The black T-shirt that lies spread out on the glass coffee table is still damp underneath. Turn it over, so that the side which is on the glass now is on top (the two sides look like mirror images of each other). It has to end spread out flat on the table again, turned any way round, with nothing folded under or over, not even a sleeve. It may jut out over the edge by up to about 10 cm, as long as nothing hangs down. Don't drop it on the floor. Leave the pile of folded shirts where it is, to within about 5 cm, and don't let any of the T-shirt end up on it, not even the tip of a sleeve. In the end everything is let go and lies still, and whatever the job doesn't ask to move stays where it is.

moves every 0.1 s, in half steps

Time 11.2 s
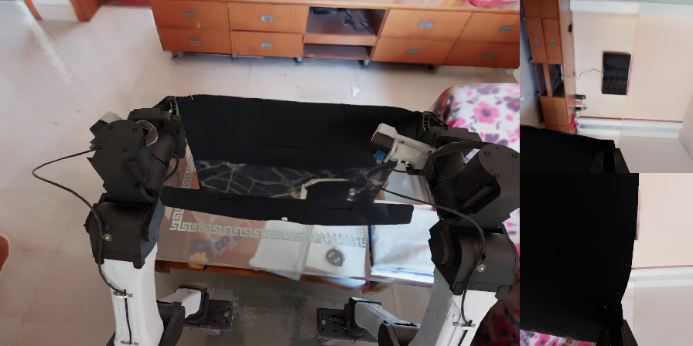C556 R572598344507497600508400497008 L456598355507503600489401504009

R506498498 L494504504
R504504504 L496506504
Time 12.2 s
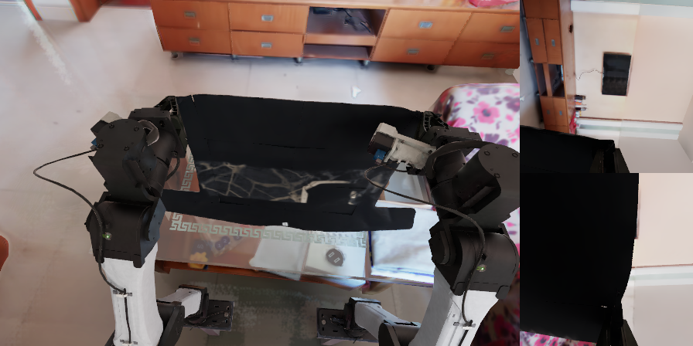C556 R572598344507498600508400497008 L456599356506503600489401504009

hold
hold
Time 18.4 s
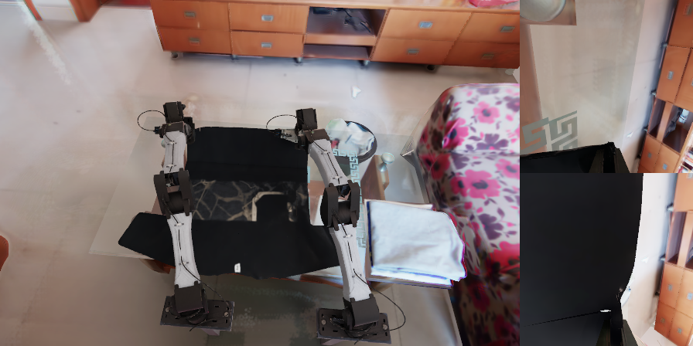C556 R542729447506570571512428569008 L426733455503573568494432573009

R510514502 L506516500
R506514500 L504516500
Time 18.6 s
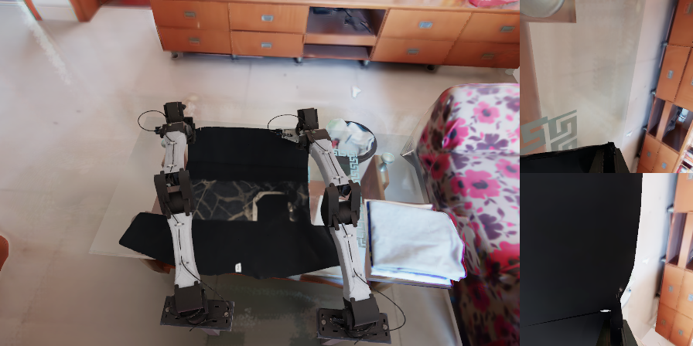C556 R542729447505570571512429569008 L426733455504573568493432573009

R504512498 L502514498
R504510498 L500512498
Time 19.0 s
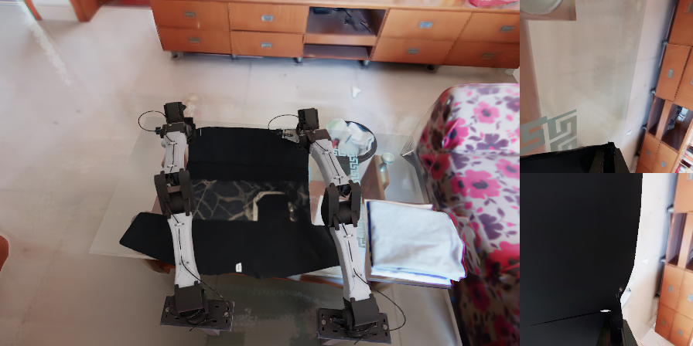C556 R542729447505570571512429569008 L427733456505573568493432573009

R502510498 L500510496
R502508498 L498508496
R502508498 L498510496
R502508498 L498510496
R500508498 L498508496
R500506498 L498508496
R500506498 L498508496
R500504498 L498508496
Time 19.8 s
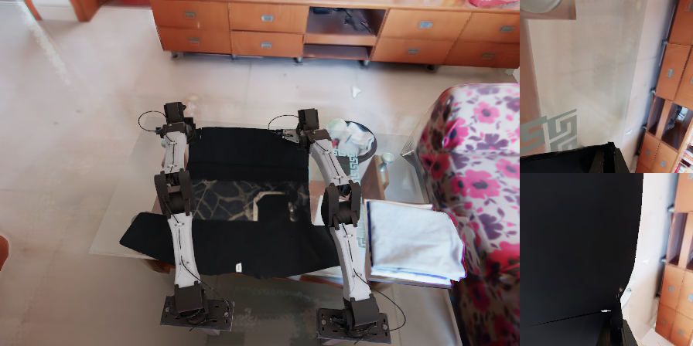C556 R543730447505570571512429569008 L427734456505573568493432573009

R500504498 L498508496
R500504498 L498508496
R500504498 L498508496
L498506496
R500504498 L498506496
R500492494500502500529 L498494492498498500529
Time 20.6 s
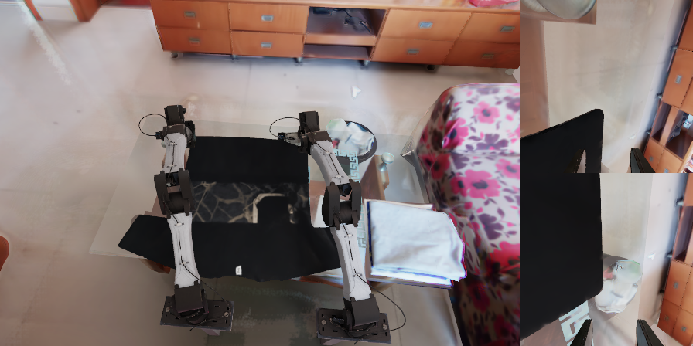C556 R547736445510573567511432573036 L425739453503577563489437577036

R479426479508496508500 L505424486508506504500
R462370466514494509500 L511378473514508503500
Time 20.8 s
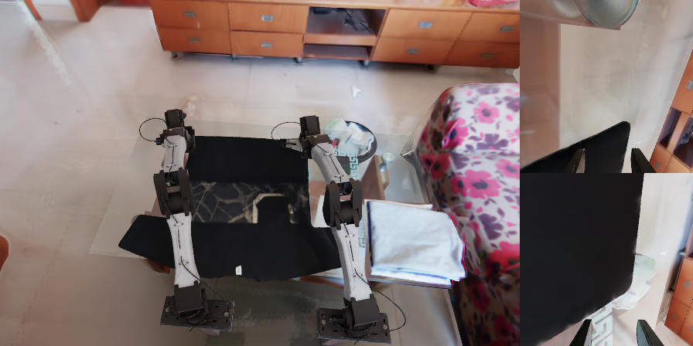C556 R549741441512577562511437577036 L425745449503581558488442581036

R454320456523494513500 L512322463522510505500
R449286446529492515500 L510284451528510505500
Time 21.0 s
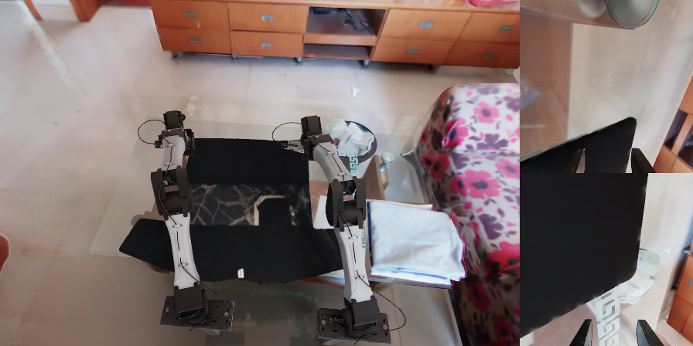C556 R550735437513578561510437577036 L425742443503583556487445582036

R449284438529492515500 L508272450532510506500
R458298412525492515500 L514272429532512506500
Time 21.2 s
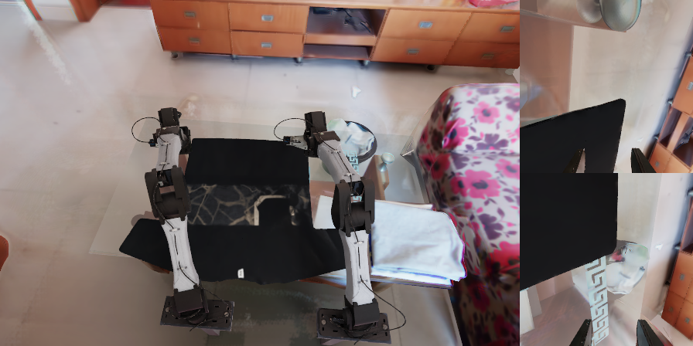C556 R551724431513576564511435575036 L424732437502582557486444581036

R464314390521492515500 L523280409530514506500
R484324377521492515500 L537292396528516507500
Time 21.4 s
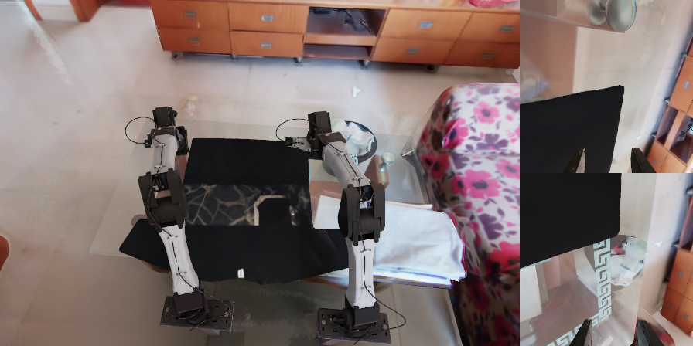C556 R552716422513576564510435575036 L424722429501582558485443581036

R502326376523492515500 L545298394528516507500
R524338375521492515500 L555314391526516505500
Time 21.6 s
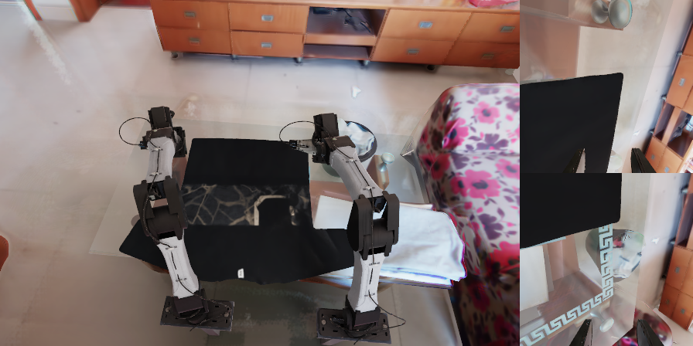C556 R554709414513575565510434574036 L425715422501581559486442580036

R540352376519492515500 L561330391524516505500
R558368377517492515500 L567344391524516505500
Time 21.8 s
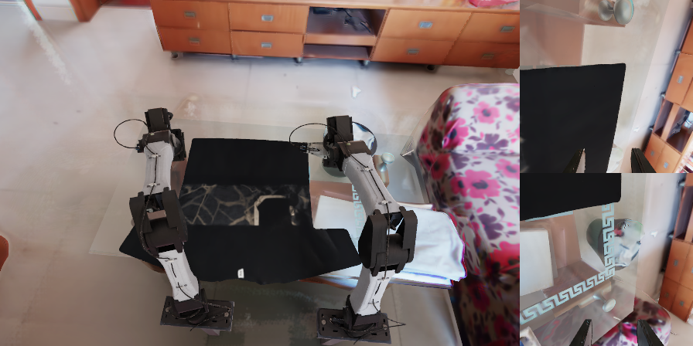C556 R563699402515574565512433573036 L428705410501581559486442580036

R558378377517488515500 L569352390524516505500
R554388377517484513500 L575358390524514505500
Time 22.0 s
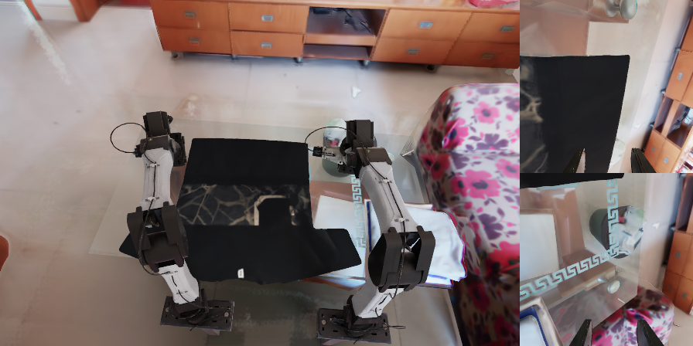C556 R572693392516574565514433573036 L431699400501581559486442580036

R552392379517482513500 L577364390524514505500
R552398381517482513500 L575372388524512503500
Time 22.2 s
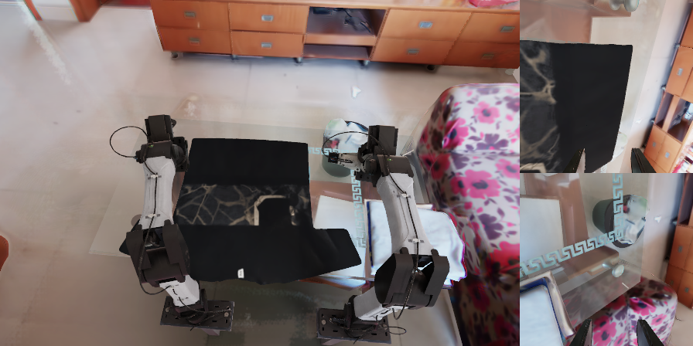C556 R581687381516575564515434573036 L436693392502580560487441580036

R552404383519480513500 L570378386524512503500
R514422423519478511500 L552400423522510503500
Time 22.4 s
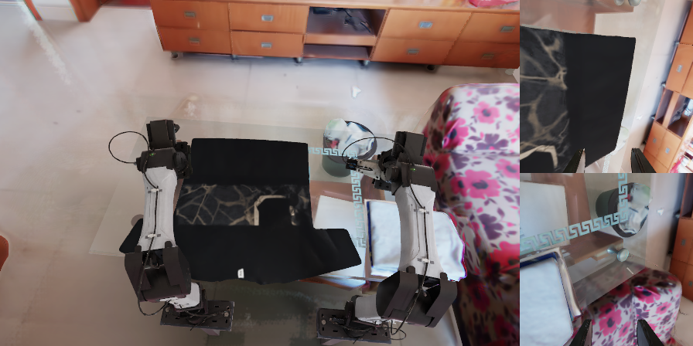C556 R591683372517575564517434573036 L440688383502580560488440579036

R474440465521476511500 L536420460522510503500
R448456493519476511500 L525444483518510503500
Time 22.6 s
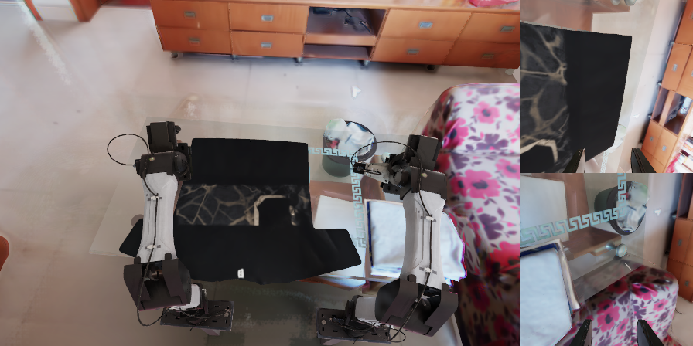C556 R592681370515574565516433573036 L441685381501579562487439578036

R446462497517480511500 L523450487516512503500
R452460496516484509500 L523450487516512501500
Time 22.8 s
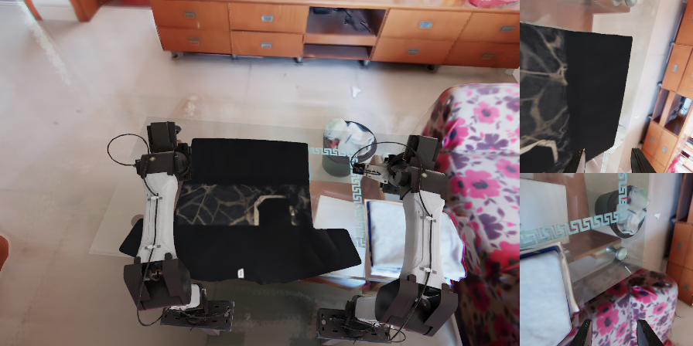C556 R591681370513574566515433573036 L441686381501579562487439578036

R454460496516484509500 L523450489518512501500
R462462496514488509500 L521452489516512501500
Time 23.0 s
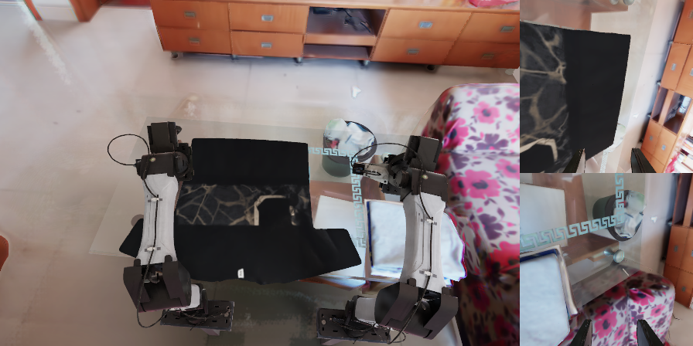C556 R590679369511573568514431571036 L442683381501577563488437577036

R468472498512490507500 L518458491514510501500
R480486501506494504500 L512476497510508502500
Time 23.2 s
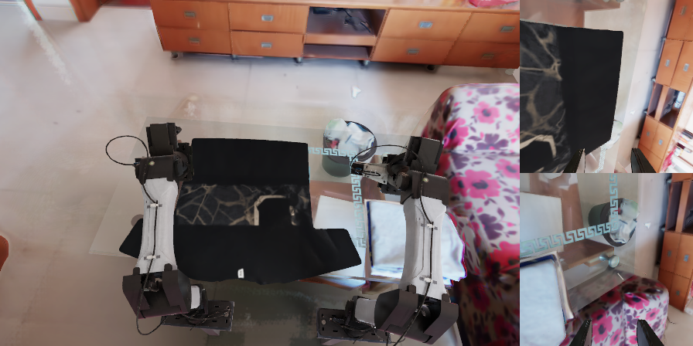C556 R587677369508570571513429569036 L443680380502575566490435575036

R490496502 L506488502504504500500
R498500502 L502494504
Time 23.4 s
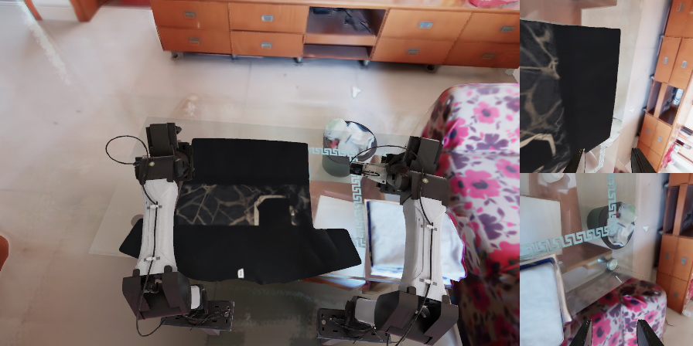C556 R586676369506570571513429569036 L444680380503574567491434574036

R500502502 L502496502
L500496502
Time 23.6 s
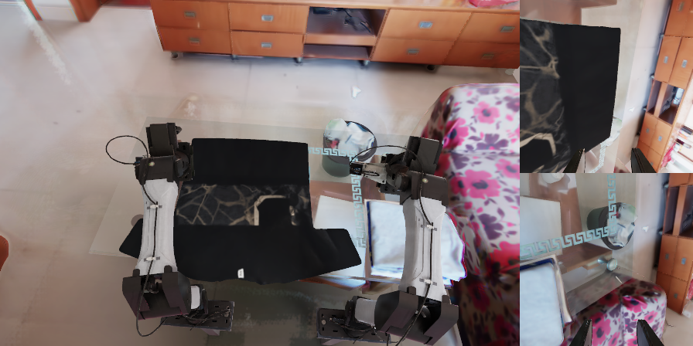C556 R586676369506570571513429569036 L444680380503574567492434574036

L500496502
L498496502
L498496502
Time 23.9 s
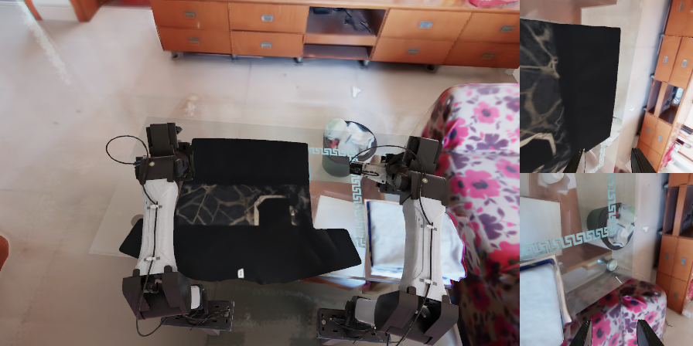C556 R586676369506570571513429569036 L444680380503574567492434574036

L498496502
L498496502
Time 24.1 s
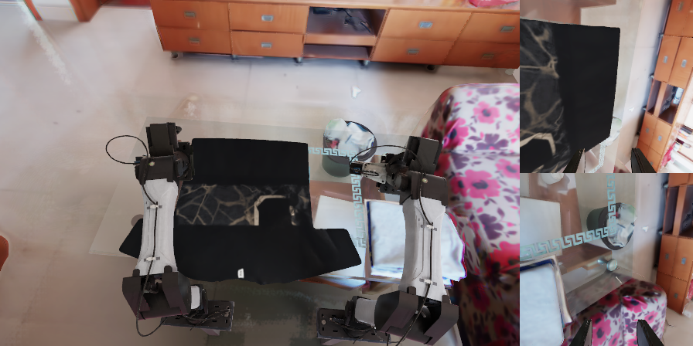C556 R586676369506570571513429569036 L444679380503574567492433574036

hold
hold
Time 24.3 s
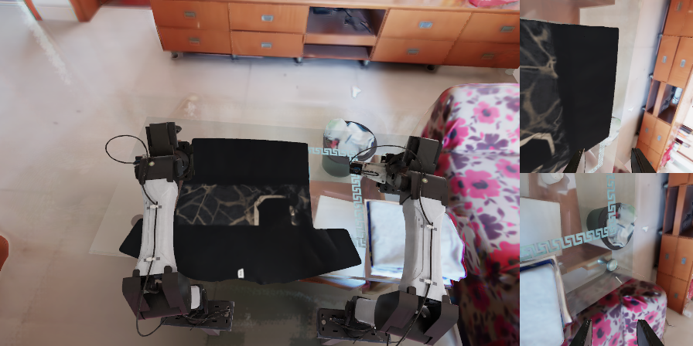C556 R586676369506570571513429569036 L444679380503574567492433574036

hold
hold
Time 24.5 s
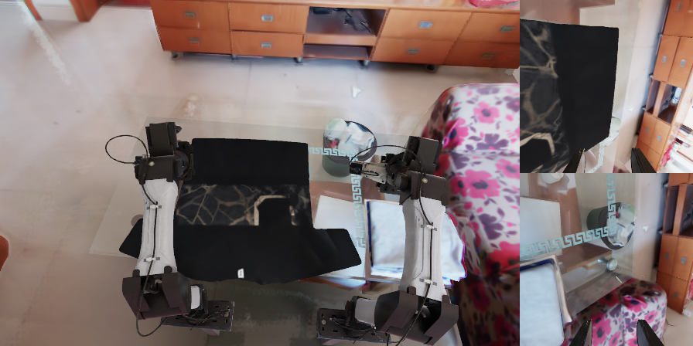C556 R586676369506570571513429569036 L444679380503574567492433574036

hold
hold
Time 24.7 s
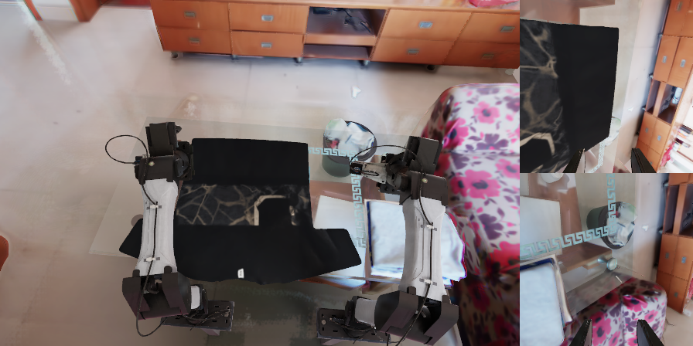C556 R586676369507570571513429569036 L444679380503574567492433574036

hold
hold
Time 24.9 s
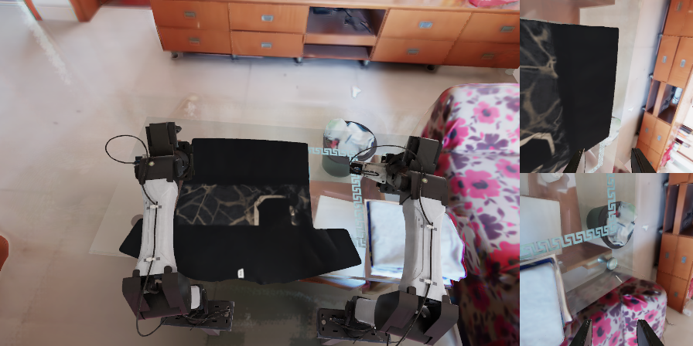C556 R586676369507570571513429569036 L444679380503574567492433574036

hold
hold
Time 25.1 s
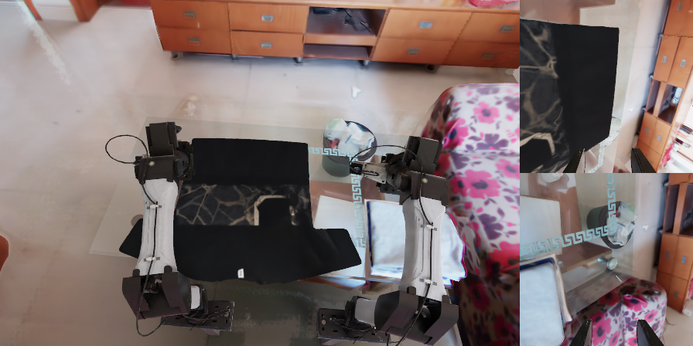C556 R586676369507570571513429569036 L444679380503574567492433574036

hold
hold
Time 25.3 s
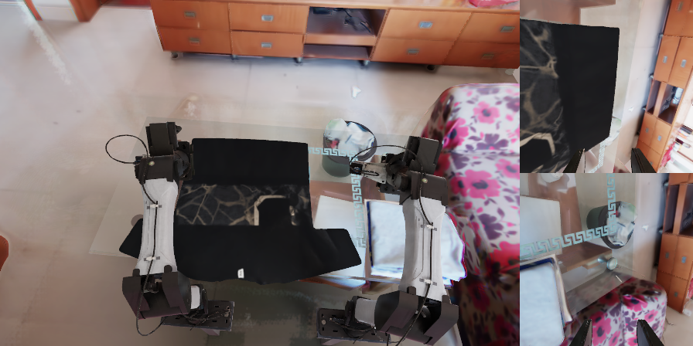C556 R586676369507570571513429569036 L444679380503574567492433574036

hold
hold
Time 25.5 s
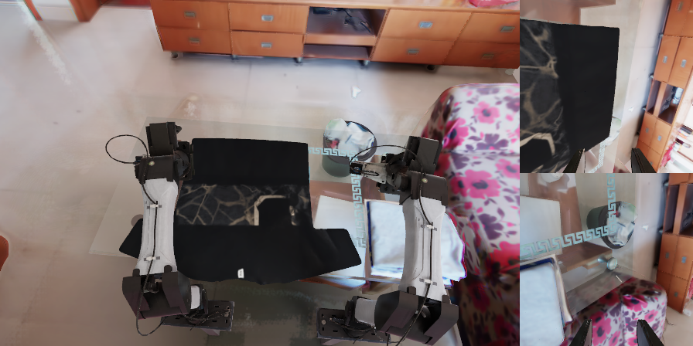C556 R586676369507570571513429569036 L444679380503574567492433574036

hold
hold
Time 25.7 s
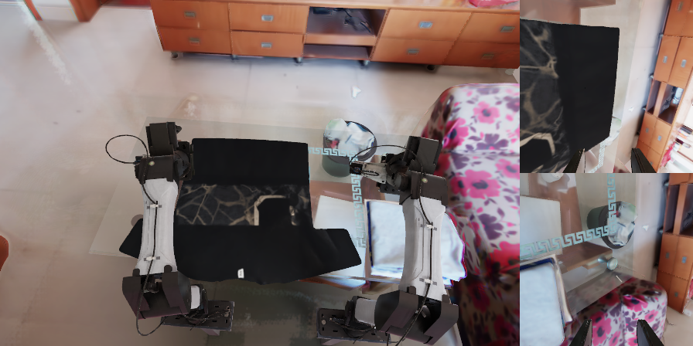C556 R586677369507570571513429569036 L444679380503574567492433574036

done
